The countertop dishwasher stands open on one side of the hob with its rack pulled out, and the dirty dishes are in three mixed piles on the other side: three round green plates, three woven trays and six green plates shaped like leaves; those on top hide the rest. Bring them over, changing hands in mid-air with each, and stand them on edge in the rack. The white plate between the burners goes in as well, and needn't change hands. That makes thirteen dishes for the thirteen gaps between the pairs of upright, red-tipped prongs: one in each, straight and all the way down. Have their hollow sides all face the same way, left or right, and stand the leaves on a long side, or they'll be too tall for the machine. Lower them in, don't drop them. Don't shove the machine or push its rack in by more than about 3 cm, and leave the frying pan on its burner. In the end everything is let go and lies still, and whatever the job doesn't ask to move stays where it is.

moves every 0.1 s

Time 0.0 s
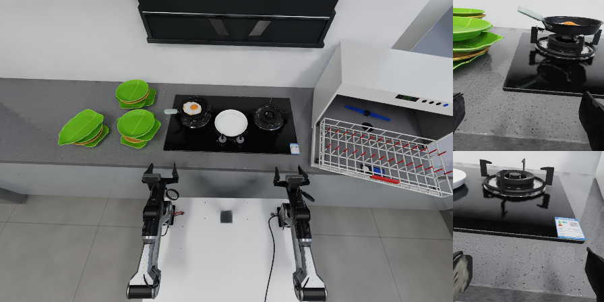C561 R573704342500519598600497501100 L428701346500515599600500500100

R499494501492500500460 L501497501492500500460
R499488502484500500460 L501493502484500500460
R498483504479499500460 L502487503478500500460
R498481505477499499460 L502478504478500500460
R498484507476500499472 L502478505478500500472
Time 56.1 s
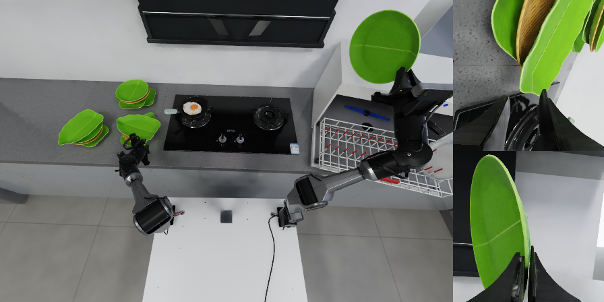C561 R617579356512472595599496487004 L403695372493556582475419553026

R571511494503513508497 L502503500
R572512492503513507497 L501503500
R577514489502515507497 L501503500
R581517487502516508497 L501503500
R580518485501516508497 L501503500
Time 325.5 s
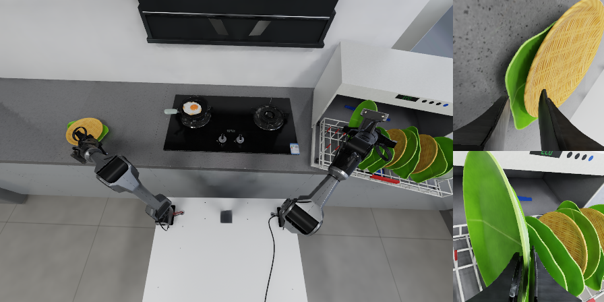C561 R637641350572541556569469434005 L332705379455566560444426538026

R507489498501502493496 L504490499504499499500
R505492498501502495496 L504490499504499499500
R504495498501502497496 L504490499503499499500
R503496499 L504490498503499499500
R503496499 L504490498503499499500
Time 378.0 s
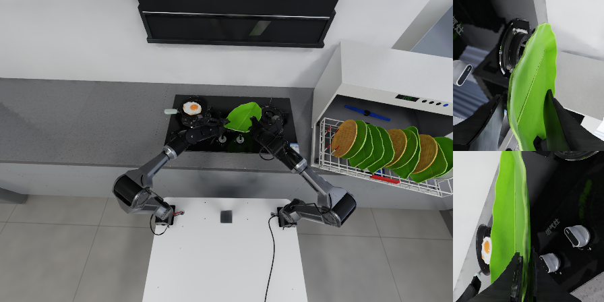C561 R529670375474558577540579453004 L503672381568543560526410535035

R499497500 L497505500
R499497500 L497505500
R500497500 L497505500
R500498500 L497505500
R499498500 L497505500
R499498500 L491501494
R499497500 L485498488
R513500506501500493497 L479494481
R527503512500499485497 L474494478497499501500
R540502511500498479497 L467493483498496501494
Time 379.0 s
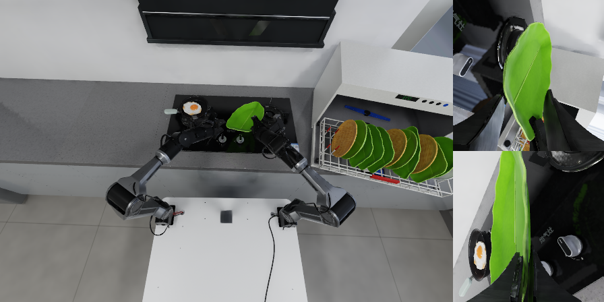C561 R534671377479561577547575453004 L498666376569541560525409533034

R545498507499497477497 L462492488499494500494
R545491500499495477497 L459492498501490500500
R544486496500494478497 L459491505502488499500
R543481490500494480497 L459492510503487499500
R542479488500494481497 L458492513503486499500
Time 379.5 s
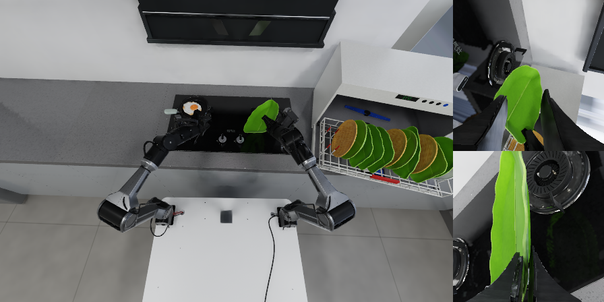C561 R552669376494568573571554456004 L483657376561535571519407530030

R541478485500494481497 L458492513504486499500
R540479484500494481497 L458492513505485498500
R540479483500494481497 L457491512505485498500
R539479482500495481497 L456490512506484498500
R538479482500495481497 L455490510506484498500
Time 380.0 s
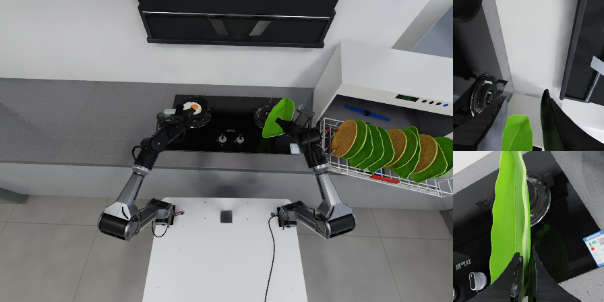C561 R568661370507569572587532462004 L466649380547526584511403523030

R538479482500496482497 L455490509506484498500
R538480483499497481497 L455491508505484498500
R537480483499498481497 L454492507505484498500
R537481483498499481497 L454493507505483498500
R540481482498500480497 L453493508505483498500
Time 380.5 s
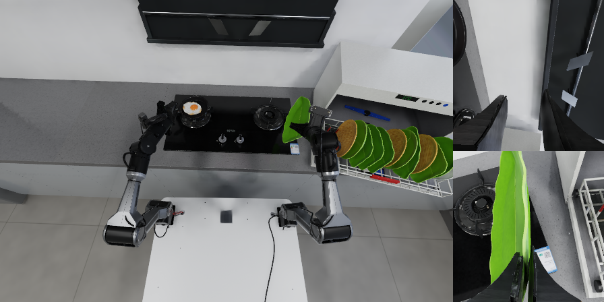C561 R584653363521567571594507465004 L449641382530515594504401514030

R540481482498501480497 L467499508502488499500
R540481483497501480497 L480505507500493499500
R540481484497502480497 L492506505499497499500
R540481484497503480497 L497504504500498499500
R527487489498503486497 L497505504
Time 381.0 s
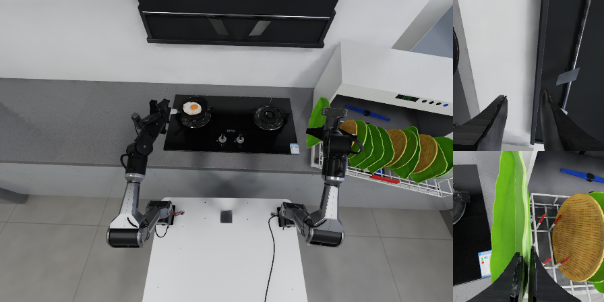C561 R600646355540562567591480465004 L444638382524511596502401511030

R525488491498503487497 L496506505
R524488492498503489497 L496508506
R525488492498503488497 L496509506
R518489496500502491497 L496509506
R515490499501502493497 L496509506
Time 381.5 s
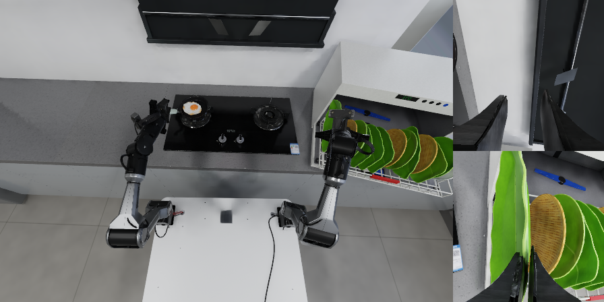C561 R608644351550560563586465464004 L444638382523511597502401511030

R514489501502501493497 L496509506
R514489502503501493497 L496509506
R513490503503500494497 L497509506
R511491503503500495497 L498508505
R509492503503500496497 L498506505
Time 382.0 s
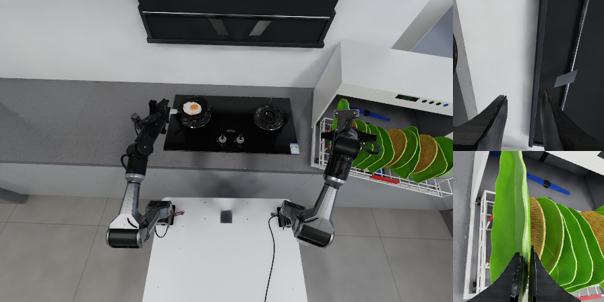C561 R613641350556556561583457464004 L443638382522511597502401510030

R508492504503500496497 L499506504
R507493504503500496497 L499506504
R505494505503499498497 L499506504
R503495505503499499497 L499506504
R501497505 L499506504
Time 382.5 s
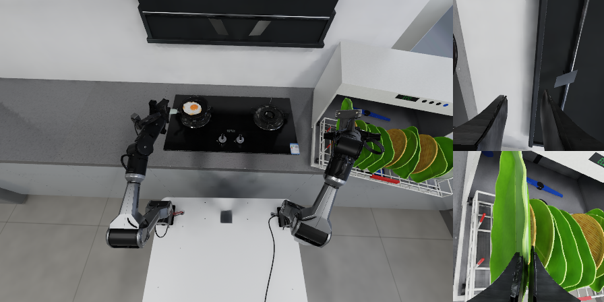C561 R615640349558554561581454464004 L443638382522511597502401510030

R500497506503500500497 L499506504
R500496506504500500497 L499506504
R501497506504500501497 L499506504
R501497505503500501497 L499506504
R500497506503500500497 L499506504
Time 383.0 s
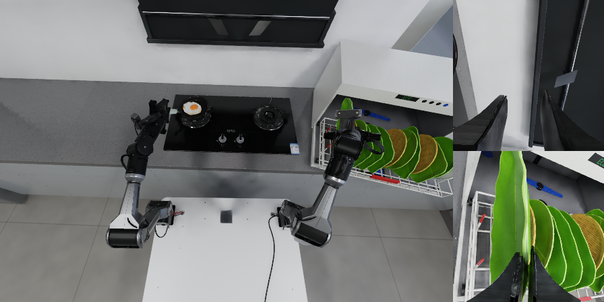C561 R616640349558554561581454464004 L443639383522511597502401511030

R500497506503500500497 L499505504
R500497505503500501497 L499505504
R501497505503500501497 L499503503
R501498505503500501497 L499502502
R500497506503499501497 L499502501
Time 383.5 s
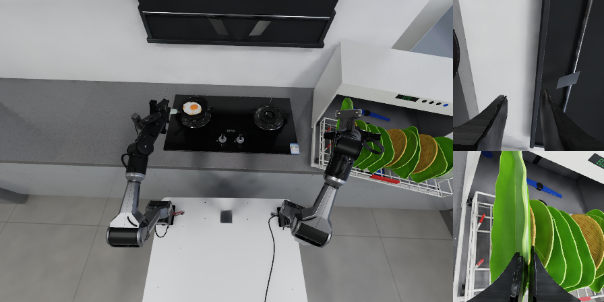C561 R616640349558554561581454464004 L443639383522512597502401512030

R500497506503499501497 L499502501
R500497506503500500497 L500502501
R500497506503500500497
R501497505503500500497
R501497505503500501497
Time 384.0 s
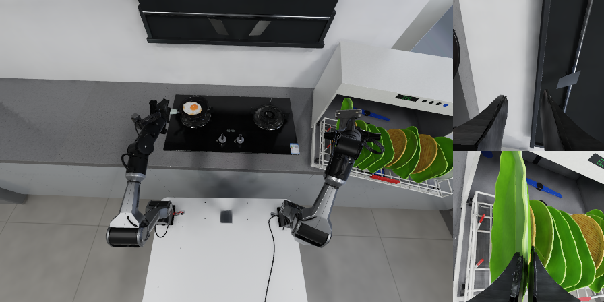C561 R616640349558554561581454464004 L443640383522512597502401512030

R501497505503500501497
R500497505503500501497
R500497506503500501497
R504507506501500501497
R508516507499500502497
R506521509498499502497
R501521510498499502497
R498520511499499502497
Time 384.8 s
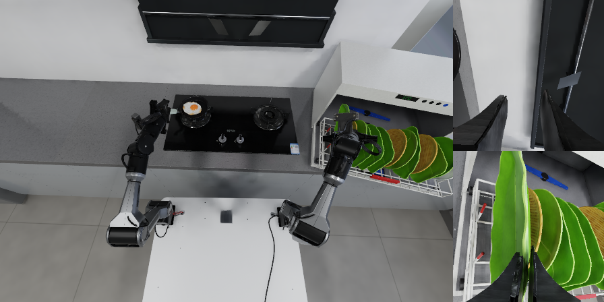C561 R617647350557558558582453466004 L443640383522512597502401512030

R498519510500501503497
R501520510500501503497
R505522509499501504497
R506522509499500505497
R506521509500500506497
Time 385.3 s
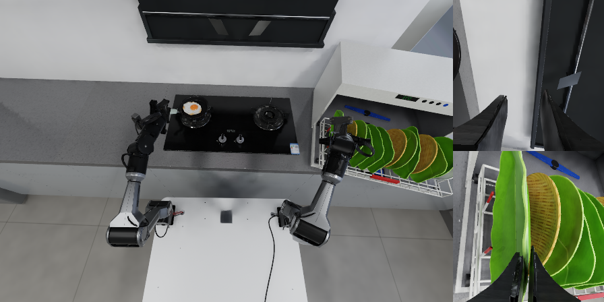C561 R618656351555563555584455468004 L443640383522512597502401512030

R505519510500500506497
R504513509501500504497
R503511508501500504497
R503510508501500504497
R503511508501500504497
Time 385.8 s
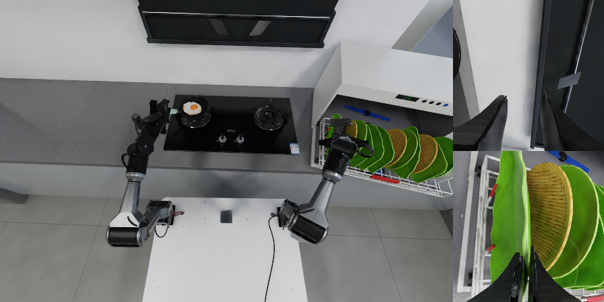C561 R619661352552566554585458469004 L443640383522512597502401512030

R503511508501500504497
R503511507501500504497
R503511507501500504497
R502508507502500504497
R501505507502500503497
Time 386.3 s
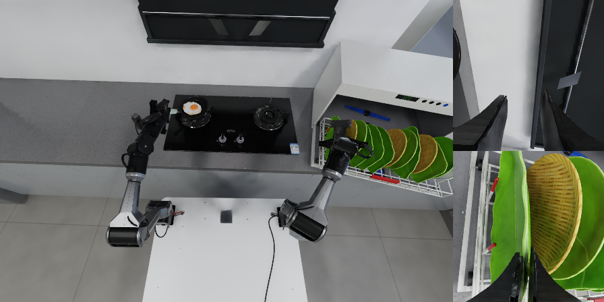C561 R620664352550568553586460470004 L443640383522512597502401512030

R500503507502500503497
R500502506502500502497
R500502506503500502497
R500501506503500502497
R500501505503500502497
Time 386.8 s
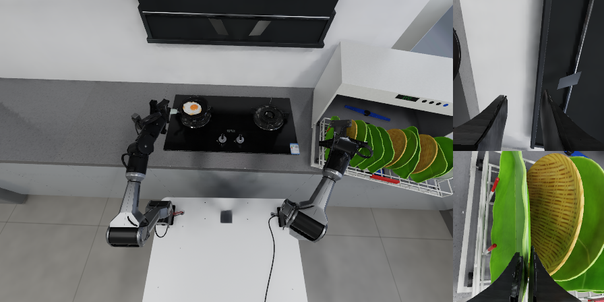C561 R620665353550568553586460470004 L443640383522512597502401512030

R500501505503501502497
R500501505503501502497
R499501505503501502497
R499501505503500502497
R500501505503500502497
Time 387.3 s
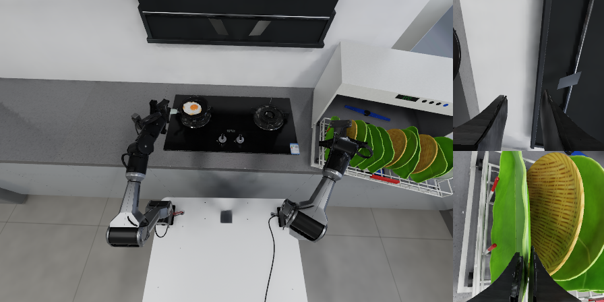C561 R620665353550568553586460470004 L443640383522512597502401512030

R500500505502500502497
R499500505503501502497
R499500505503501502527
R499500505503501502527
R500500504502501502519
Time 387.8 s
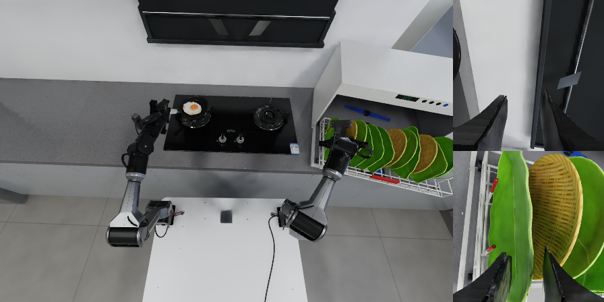C561 R620665353550568553586460469028 L443640383522512597502401512030

R500501504502501502500
R499501504502500502500
R499501504502500502500
R499501504502500502500
R500500504502500502500
R502500504502500503500
R497494499502500503500
R492488494502500503500
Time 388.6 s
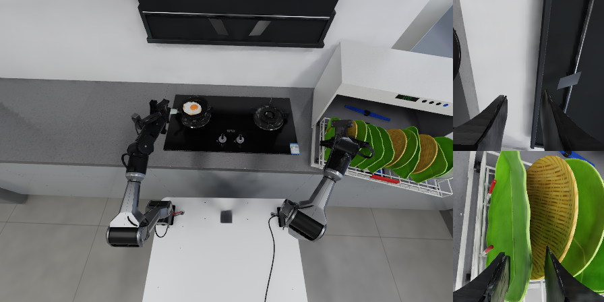C561 R621663352551568554586460469030 L443640383522512597502401512030

R485483488502500503500
R481480483501501503500
R474482489501497504500
R470486496500493504500
R467496508500489505500
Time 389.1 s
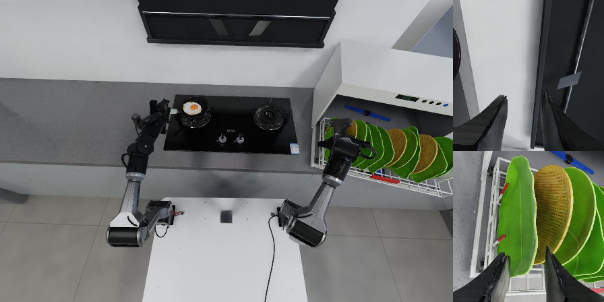C561 R612655348547567557588460474030 L443640383522512597502401512030

R466503517499486505500
R466509522499485505500
R465511524499485505500
R464514524499484505500
R463518523499484505500
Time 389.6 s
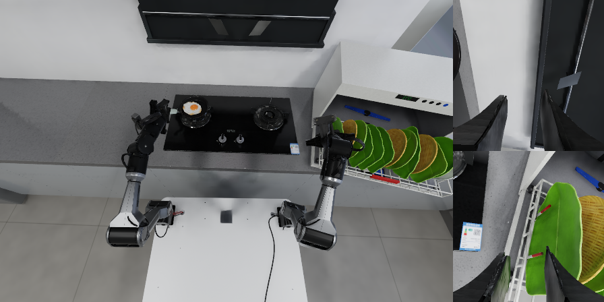C561 R599656355533568565592461494030 L443640383522512597502401512030

R462520521500484504500
R461520519500484504500
R472515514500489504500
R475512510501491503500
R475512509502491503500
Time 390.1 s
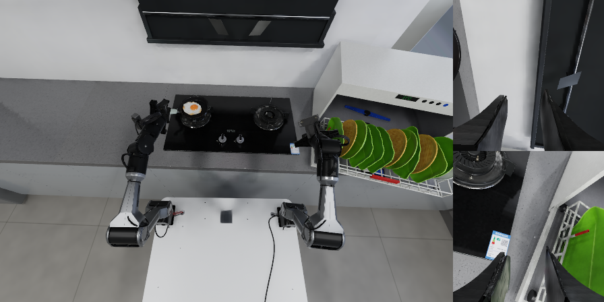C561 R587662361520569570592462512030 L443640383522512597502401512030

R474513508502491503500
R483509506501494503500
R486508506501496503500
R487508506500496503500
R486509506500496503500
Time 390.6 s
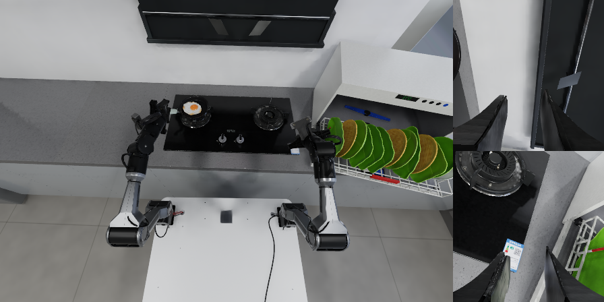C561 R581664363513568572590461520030 L443640383522512597502401512030

R487508506500496503500
R487508506500496503500
R488508506500497503500
R488509506500496503500
R489508505500497503500
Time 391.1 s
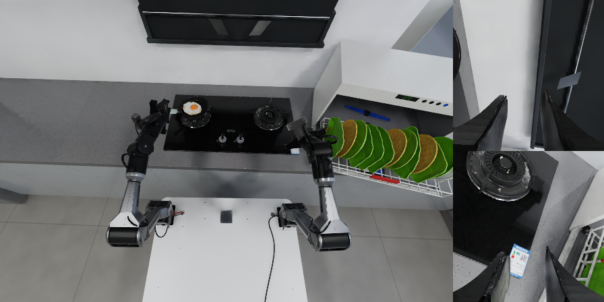C561 R578666364510567573589461524030 L443640383522512597502401512030

R492507504500498503500
R493505503499499503500
R495504503499500503500
R495504503499500503500
R496504503499500503500
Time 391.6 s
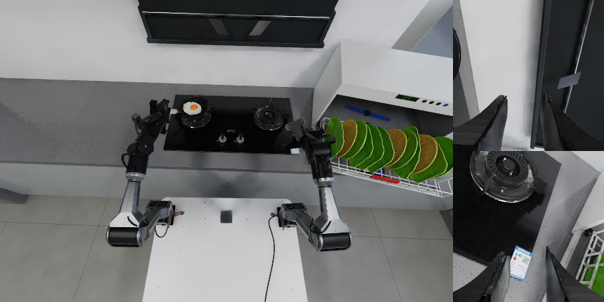C561 R577667364509567574589461525030 L443640383522512597502401512030

R496504503499500503500
R496504502499500503500
R496504503499500503500
R496504503499500503500
R496504503499500503500
R496504503499500503500
R496504503499500503500
R496504502
R497503502
R498502501
R499502501
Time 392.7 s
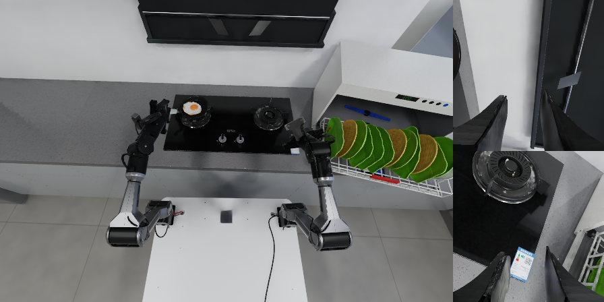C561 R576667364507568573589462526030 L443640383522512597502401512030

R499502501
R499502501
R499502501
R499502501
R498502501
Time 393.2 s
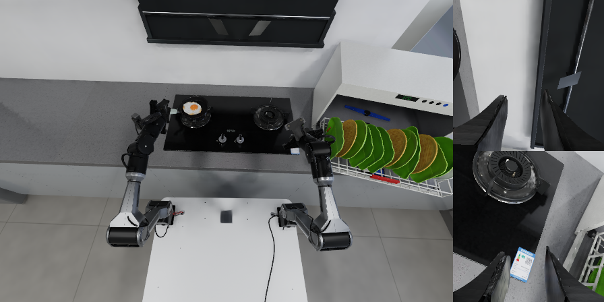C561 R576667364507568573589463526030 L443640383522512597502401512030

R499502501
R499502501
R500502501
R499502501
R499502501
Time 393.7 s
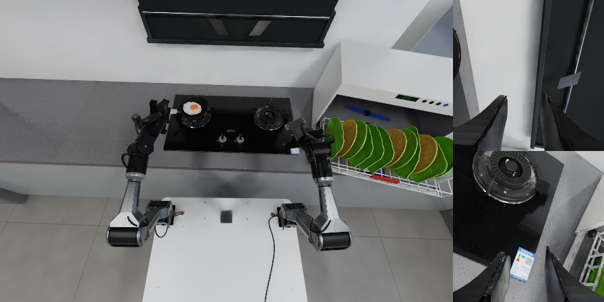C561 R576667364507568573589463526030 L443640383522512597502401512030

R499502501
R499502501
R499502501
R500502501
R500502501
R500502501
R499502501
R499502501
done
